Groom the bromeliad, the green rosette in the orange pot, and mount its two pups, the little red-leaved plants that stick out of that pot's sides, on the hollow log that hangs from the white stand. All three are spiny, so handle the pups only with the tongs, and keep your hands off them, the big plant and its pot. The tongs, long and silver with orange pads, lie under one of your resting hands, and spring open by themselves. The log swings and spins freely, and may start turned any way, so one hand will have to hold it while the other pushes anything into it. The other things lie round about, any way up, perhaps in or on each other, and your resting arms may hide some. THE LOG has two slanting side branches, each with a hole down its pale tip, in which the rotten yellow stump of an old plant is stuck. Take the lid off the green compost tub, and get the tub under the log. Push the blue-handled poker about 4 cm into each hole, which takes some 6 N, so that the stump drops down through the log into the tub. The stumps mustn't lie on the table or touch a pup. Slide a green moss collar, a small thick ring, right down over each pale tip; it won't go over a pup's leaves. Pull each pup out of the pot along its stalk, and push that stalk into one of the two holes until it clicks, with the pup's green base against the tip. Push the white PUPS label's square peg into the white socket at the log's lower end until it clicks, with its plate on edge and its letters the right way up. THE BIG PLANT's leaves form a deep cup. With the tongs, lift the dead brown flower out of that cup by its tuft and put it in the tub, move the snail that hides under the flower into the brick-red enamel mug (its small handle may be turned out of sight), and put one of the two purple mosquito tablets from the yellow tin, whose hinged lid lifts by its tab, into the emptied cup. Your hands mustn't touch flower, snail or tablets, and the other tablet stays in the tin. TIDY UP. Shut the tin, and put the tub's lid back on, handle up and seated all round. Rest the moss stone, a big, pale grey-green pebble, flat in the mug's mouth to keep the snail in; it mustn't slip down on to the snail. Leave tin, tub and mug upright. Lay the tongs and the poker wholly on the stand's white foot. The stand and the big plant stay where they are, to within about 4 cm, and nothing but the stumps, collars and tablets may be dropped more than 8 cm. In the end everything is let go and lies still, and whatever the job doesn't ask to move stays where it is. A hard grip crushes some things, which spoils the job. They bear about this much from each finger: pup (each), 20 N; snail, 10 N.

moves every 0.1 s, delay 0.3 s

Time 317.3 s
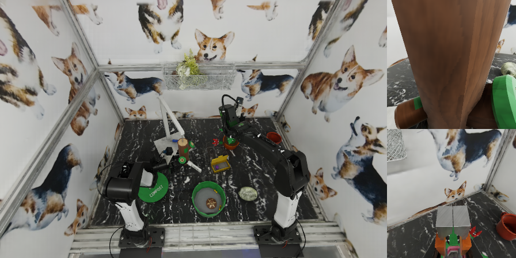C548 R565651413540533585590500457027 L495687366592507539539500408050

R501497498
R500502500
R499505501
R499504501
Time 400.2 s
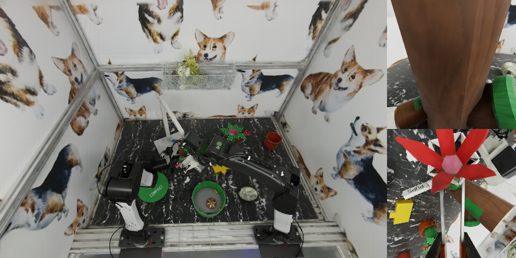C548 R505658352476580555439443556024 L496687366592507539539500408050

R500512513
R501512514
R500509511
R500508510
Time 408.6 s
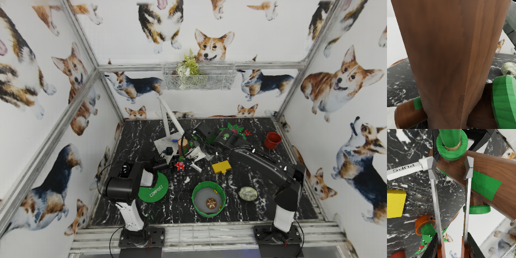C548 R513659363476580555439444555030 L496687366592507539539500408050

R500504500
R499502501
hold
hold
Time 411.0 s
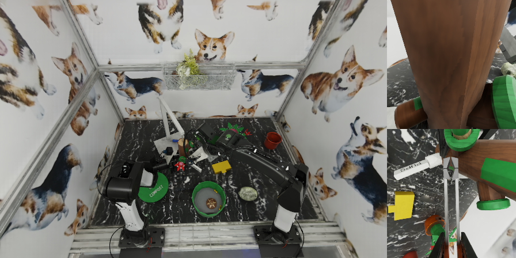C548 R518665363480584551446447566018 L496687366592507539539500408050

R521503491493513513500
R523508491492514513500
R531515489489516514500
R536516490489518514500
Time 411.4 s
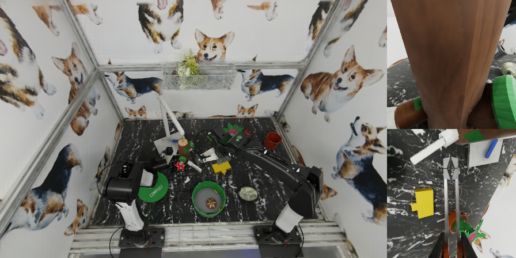C548 R530670361482587545465452580018 L496687366592507539539500408050

R521507492493512512500
R517508492494511512500
R519512493493512513500
R517512492493510511500
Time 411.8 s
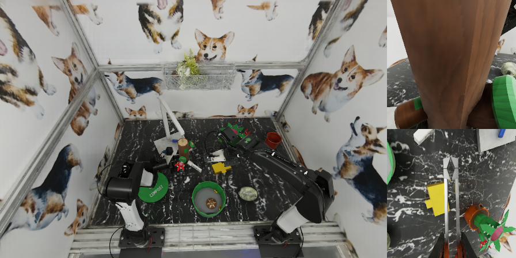C548 R542677360483591538484459590018 L496687366592507539539500408050

R521514494493511511500
R519516494494511512500
R517515492495509511500
R519516493494510511500
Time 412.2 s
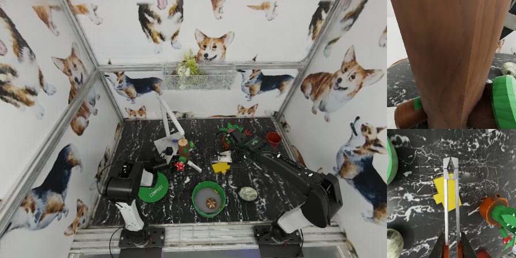C548 R550683359481593533499466594018 L496687366592507539539500408050

R518517494494511512500
R518518493494510511500
R521521492494511510500
R520521492494510510500
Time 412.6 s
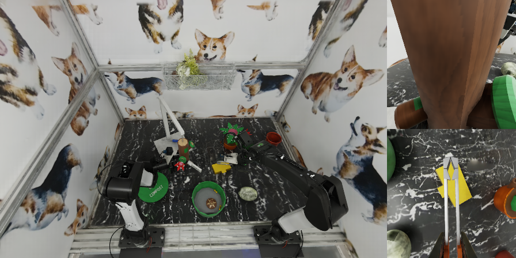C548 R558690358479594528513475596018 L496687366592507539539500408050

R520521492494510509500
R519520493494510509500
R516518493495509509500
R514517493495508508500
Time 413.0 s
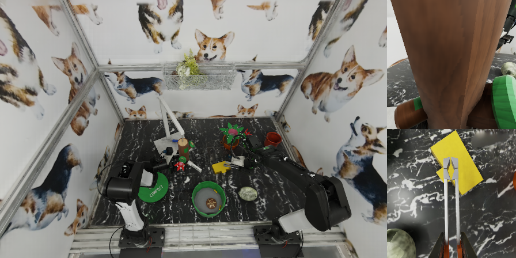C548 R567699356478595522528485595018 L496687366592507539539500408050

R510515493495506507500
R505511494496503506500
R503511493496502506500
R502511492496502505500
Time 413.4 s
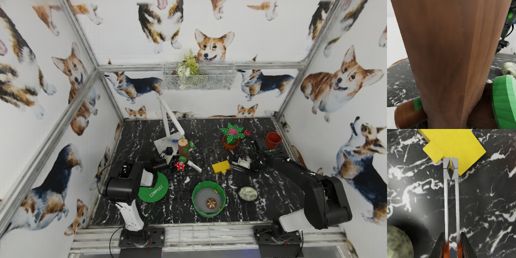C548 R575705355476595520540491591018 L496687366592507539539500408050

R502510491496502505500
R502510492496501505500
R502509492496501505500
R502509492496501504500
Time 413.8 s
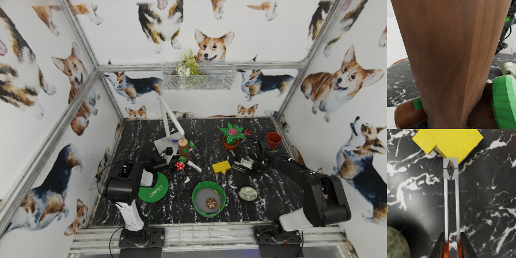C548 R578708355474595519545495589018 L496687366592507539539500408050

R501509491497501504500
R499507491497500504500
R498506492498499504500
R497503493498499503500
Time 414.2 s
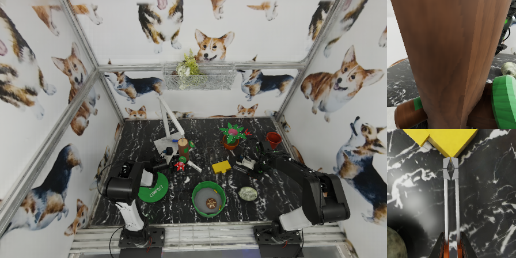C548 R580710355473595517548497588018 L496687366592507539539500408050

R496503493498498503500
R496503492498498503500
R496503492498498503500
R497503493498499503500
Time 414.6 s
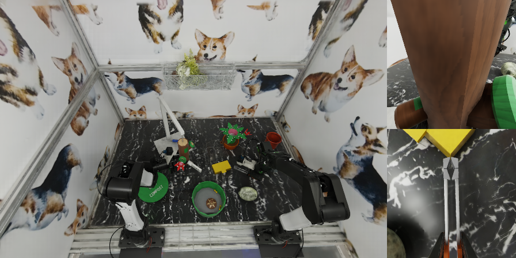C548 R580711355473595517549498587018 L496687366592507539539500408050

R498501496
R499499498
hold
hold
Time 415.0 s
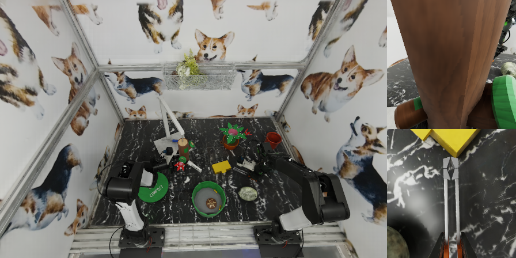C548 R580712353471594515549501587018 L496687366592507539539500408050

hold
hold
R500505501502499501500
R500509503504499503500
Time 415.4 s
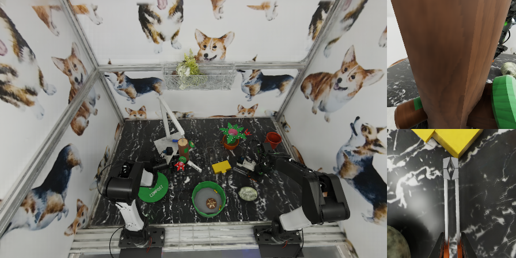C548 R579712353470594515548501588018 L496687366592507539539500408050

R499510505505499503500
R499507507506499503500
R498506508505499503500
R500507506504500503500
R500507504503500502500
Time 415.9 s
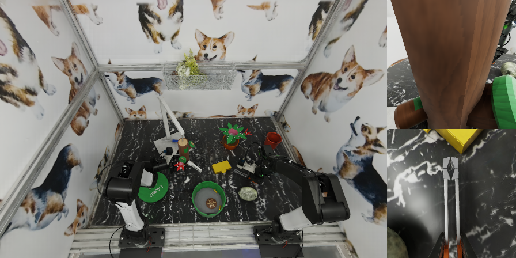C548 R580715351468593516548502588018 L496687366592507539539500408050

R500509503502500502500
R499507503
R499505504
R499502504
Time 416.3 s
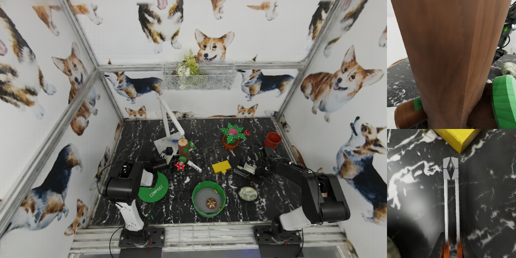C548 R580717352466592518548500588018 L496687366592507539539500408050

R499501504
R499502503
R500502503
R500501502
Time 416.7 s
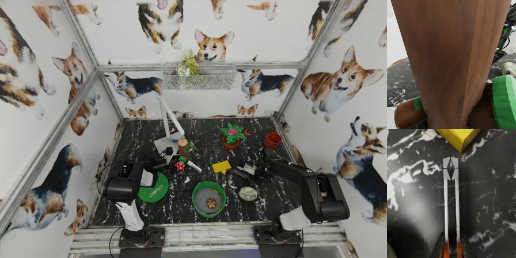C548 R580718352465592519548500588018 L496687366592507539539500408050

hold
hold
hold
R500500501501500500536
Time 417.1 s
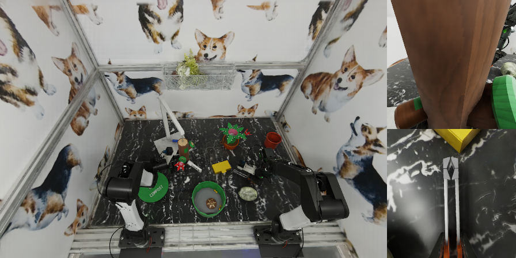C548 R580718352465592519548500588018 L496687366592507539539500408050

R500500501501500500536
R500500500500500500521
hold
hold
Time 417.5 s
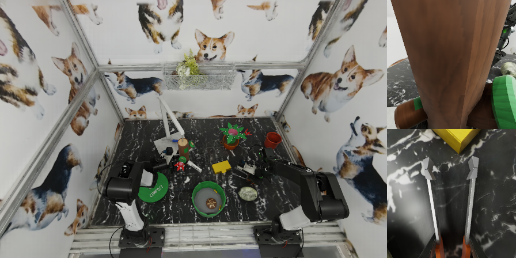C548 R580718353465591520548500588043 L496687366592507539539500408050

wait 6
R502490491497499500500
R505480483494498500500
R504463490501497505500
R502448503509496510500
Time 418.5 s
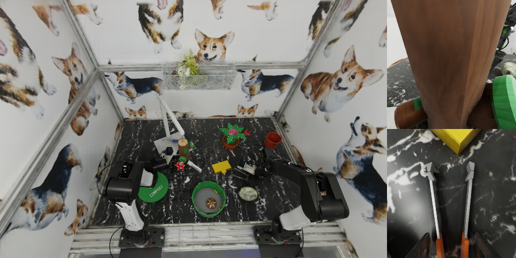C548 R580718352465592519547500588054 L496687366592507538539500408050

R502452505513496515500
R502464501513496517500
R502478497511497516500
R501485497510497514500
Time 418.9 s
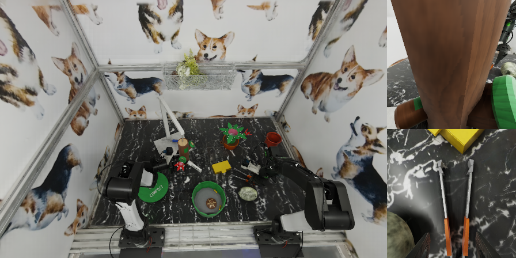C548 R582709350460590520547502588054 L496687366592507538539500408050

R498490498509497513500
R498492500509497512500
R497493502511496512500
R498494504514495512500
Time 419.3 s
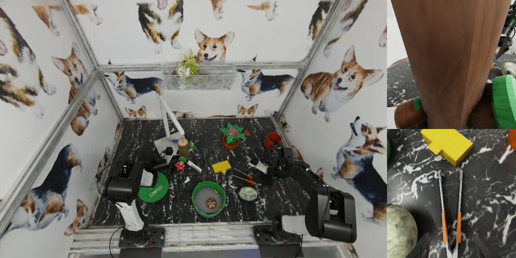C548 R586704349448581528548501588054 L496687366592507538539500408050

R500500504513496512500
R501504502511497512500
R501506501508498511500
R500504502508498509500
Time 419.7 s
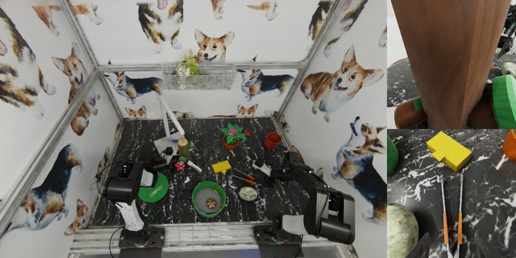C548 R587704349439572533547500588054 L496687366592507538539500408050

R500502503507498507500
R500502502506499506500
R500503501504500506500
R500504500503500506500
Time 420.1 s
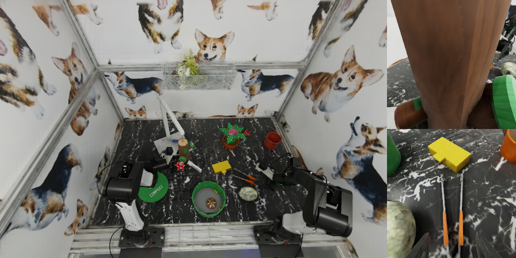C548 R588707348432564536547501588054 L496687366592507538539500408050

R500503500503500505500
R500501501503499504500
R499498501503499502500
R498498501
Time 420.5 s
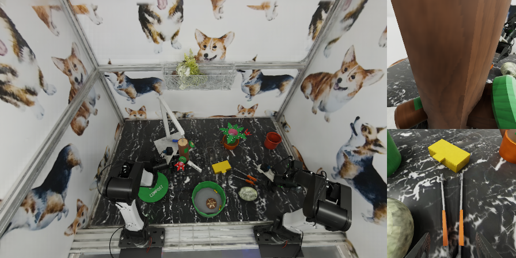C548 R589709347429560538548501588054 L496687366592507538539500408050

R498497501
R498497501
R498497501
R498497501
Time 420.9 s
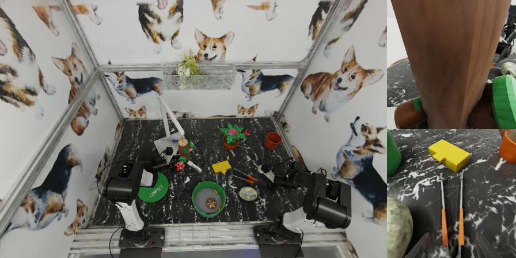C548 R589710347428558538547501588054 L496687366592507538539500408050

R499498501
hold
hold
hold
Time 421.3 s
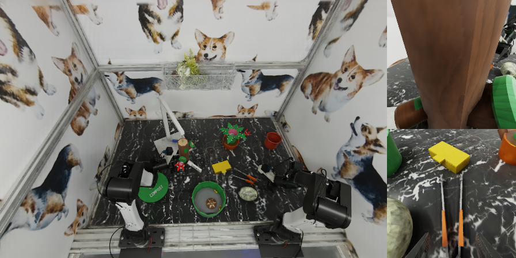C548 R589709348428557538547500588054 L496687366592507538539500408050

R496506508501501499500
R493512515502502499500
R493512515502503499500
R493514512500502499500
R494513509
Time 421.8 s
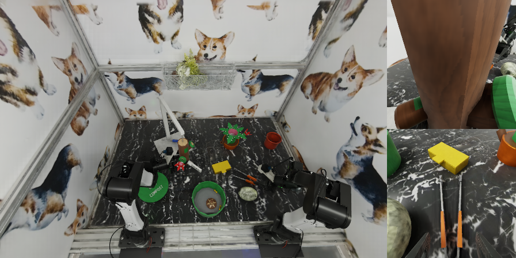C548 R588709348428557539547499588054 L496687366592507538539500408050

R493514506498501499500
R494514504497501499500
R496513504497501499500
R496512504498501498500
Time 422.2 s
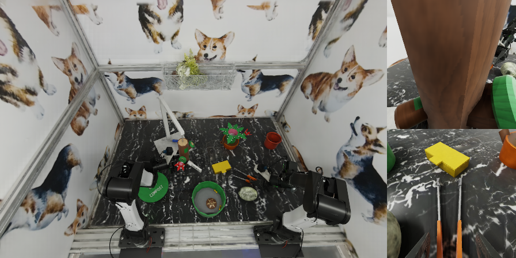C548 R585712350427555540547498588054 L496687366592507538539500408050

R496512503498501498500
R496513503497501498500
R497513503497501498500
R499511503497502498500
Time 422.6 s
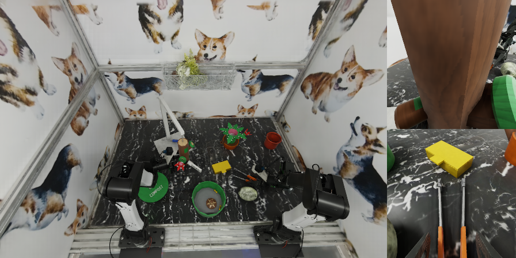C548 R582715351426555539546499589054 L496687366592507538539500408050

R501509502498502497500
R502507502498502497500
R502507502498501497500
R502507501498501497500
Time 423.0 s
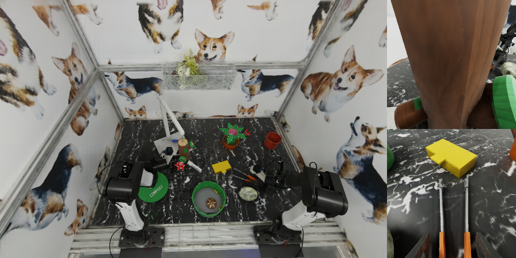C548 R581717351426555538546500589054 L496687366592507538539500408050

R502507501498501497500
R501505501
R501503501
R501502501
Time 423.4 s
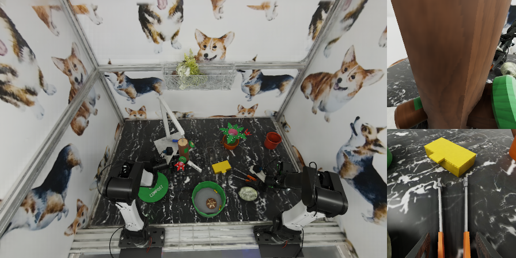C548 R581717351426556539547500589054 L496687366592507538539500408050

hold
hold
hold
R500500500500500500474
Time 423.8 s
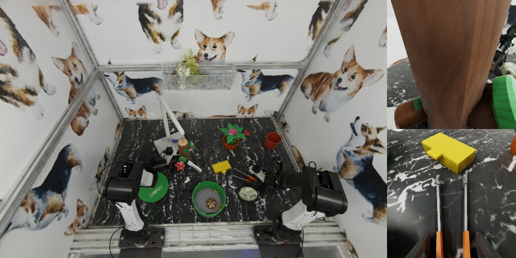C548 R581718352428557538547500588054 L496687366592507538539500408050

R500500500500500500474
R501500500500500500486
hold
hold
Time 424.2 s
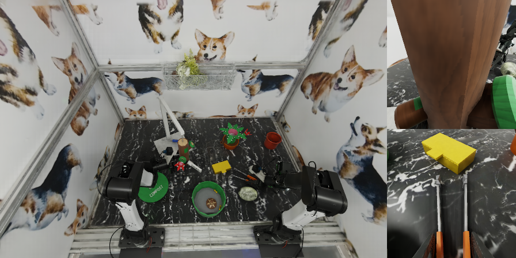C548 R581718352427557538547501588036 L496687366592507538539500408050

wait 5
R498489496497500501500
R497477491493500503500
R500468499496502503500
R503462509501504503500
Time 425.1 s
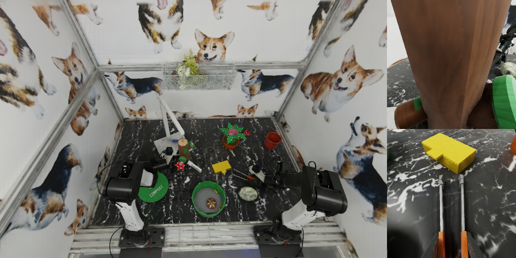C548 R581718351427557538547501588029 L496687366592507538539500408050

R505471513500507506500
R506480513496510509500
R508486515493513512500
R508486518492515515500
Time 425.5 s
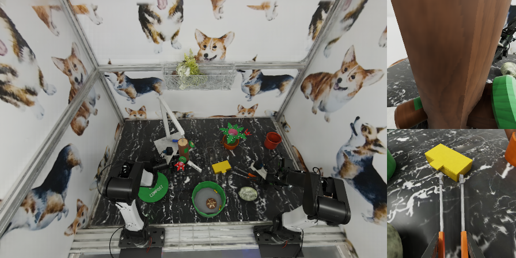C548 R581711352428558538548503588029 L496687366592507538539500408050

R511486522491517517500
R512485524491517518500
R514483526492517519500
R515483526492517519500
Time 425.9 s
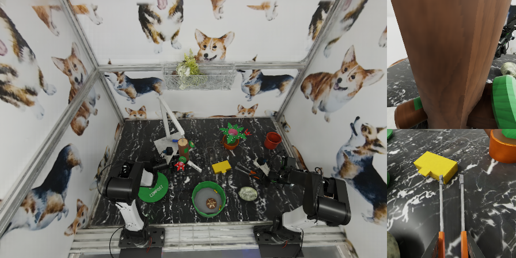C548 R585710355429556542559515580029 L496687366592507538539500408050

R515483524492517520500
R516484524492516520500
R517484524493516520500
R518483525493516520500
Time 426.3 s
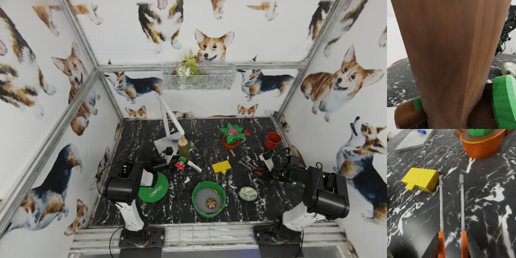C548 R590709361430552548569534564029 L496687366592507538539500408050

R517483527494516520500
R517483531494516520500
R513484536495515519500
R509483540496514518500
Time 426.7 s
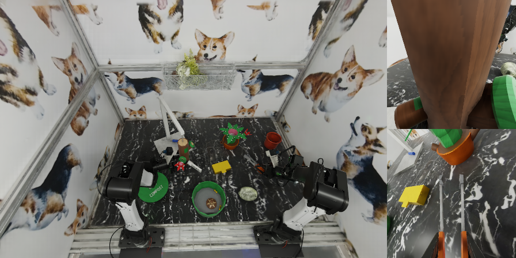C548 R596709367431547555572552546029 L496687366592507538539500408050

R500483541498511516500
R493482540499508514500
R489482536501505512500
R491483531502504508500
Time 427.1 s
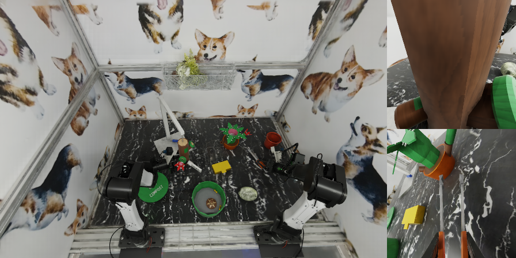C548 R600709375433542561568568527029 L496687366592507538539500408050

R493485527503503505500
R494487523504502503500
R494488520504501502500
R496489516505501501500
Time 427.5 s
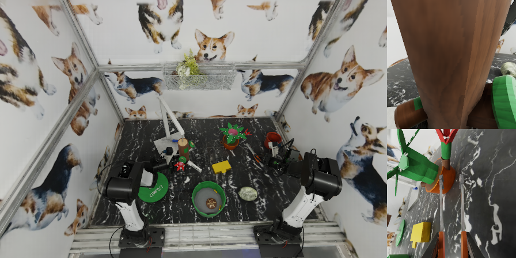C548 R597709383432538562561577519029 L496687366592507538539500408050

R497488515505501500500
R497488516506500500500
R497488517506500499500
R497488517506500499500
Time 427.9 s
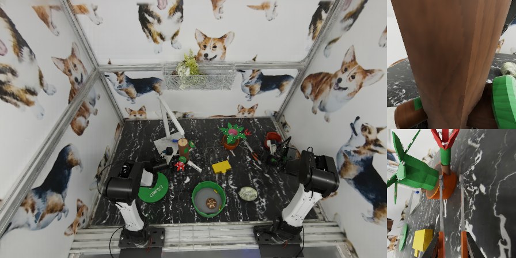C548 R595709387431537562559579517029 L496687366592507538539500408050

R497488513506500499500
R498488511506500499500
R499489509506499499500
R499489509506499499500
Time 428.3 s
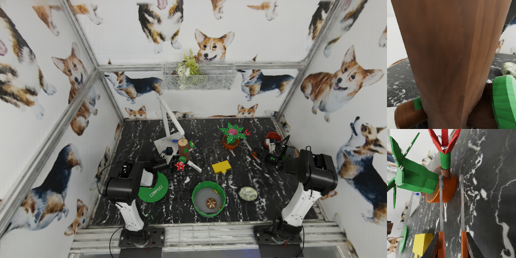C548 R594708389431537563558579517029 L496687366592507538539500408050

R499489509506499499500
R499489508506499499500
R499490506505499499500
R499492504504499500500
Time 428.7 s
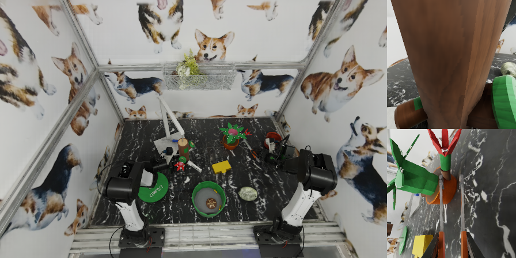C548 R594708390432537563558579517029 L496687366592507538539500408050

R499495502
R499496501
R499498500
R499499499
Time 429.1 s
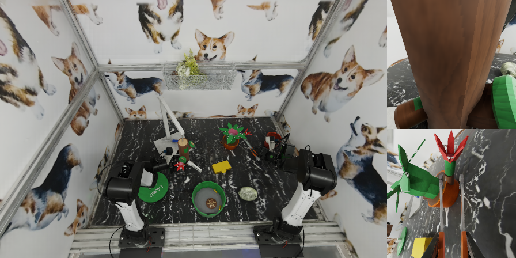C548 R594706391432535564559578520029 L496687366592507538539500408050

R499499499
hold
hold
hold
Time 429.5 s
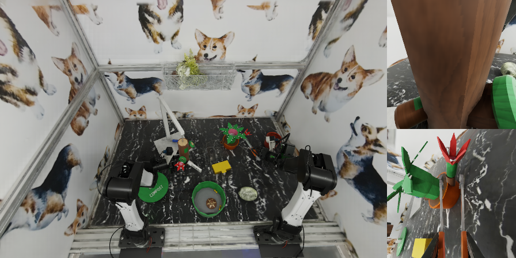C548 R594706392432534564559578521029 L496687366592507538539500408050

hold
R499501502
R499503505500501500500
R498504506
R498505507
R498505507
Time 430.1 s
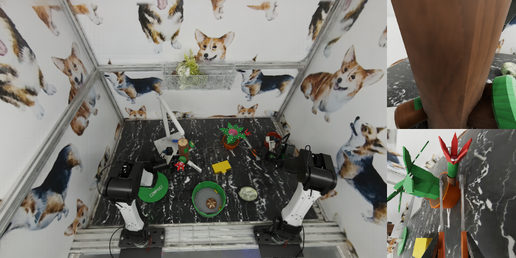C548 R594705392431534564559578522029 L496687366592507538539500408050

R499503509
R501503507
R502504505
R503505503
